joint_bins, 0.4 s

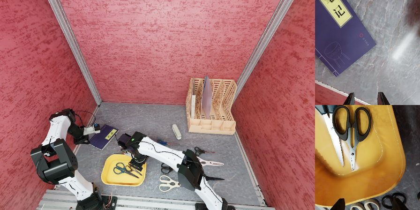R joints 65 130 122 -83 -1 -2, 184 88 99, -2 -2 -100, 92 -40 -1, 55. L joints 30 99 84 -75 10 89, 285 435 129, 7 -15 -99, -86 -51 1, 29. Camera -86 -17 862, 69 5 -72, 7 -100 0

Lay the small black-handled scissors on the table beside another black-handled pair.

138 137 128 133 131 145 153 128 128 128 128 128 128 82
